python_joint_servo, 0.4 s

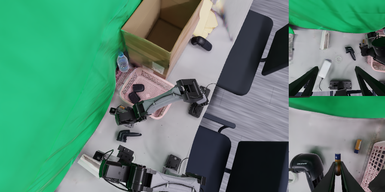R joints 44 115 86 -39 11 32, 352 68 67, 38 11 -92, 18 -98 -4, 14. L joints 13 76 98 -84 8 10, 271 274 312, 48 -1 -88, 1 -100 2, 92. Camera 171 189 1200, 12 -25 -96, -90 -44 0
right.servo_j([0.766, 2.001, 1.496, -0.686, 0.198, 0.551])
right.gripper.move(0.014)
left.servo_j([0.225, 1.318, 1.719, -1.471, 0.134, 0.182])
left.gripper.move(0.092)

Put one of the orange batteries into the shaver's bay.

right.servo_j([0.722, 1.779, 1.404, -0.831, 0.024, 0.310])
right.gripper.move(0.000)
left.servo_j([0.215, 1.320, 1.711, -1.467, 0.128, 0.170])
